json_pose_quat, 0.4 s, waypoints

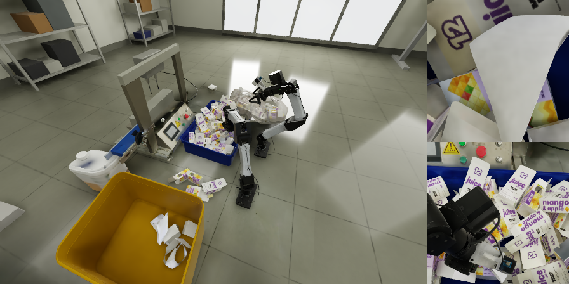R 143 -224 440, 85 -2 -53, 2 -100 7, 95. L 278 -194 113, 9 -32 -94, -90 38 -21, 10. Camera -44 810 1017, 30 -65 -70, -91 -42 0
{"right": {"position": [0.143, -0.224, 0.440], "rotation": [0.026, 0.874, 0.029, 0.484], "gripper": 0.095}, "left": {"position": [0.278, -0.194, 0.113], "rotation": [0.050, 0.536, -0.828, 0.159], "gripper": 0.010}}

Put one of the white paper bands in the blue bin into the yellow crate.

{"left": {"position": [0.270, -0.171, 0.183], "rotation": [0.053, 0.576, -0.799, 0.163], "gripper": 0.000}}
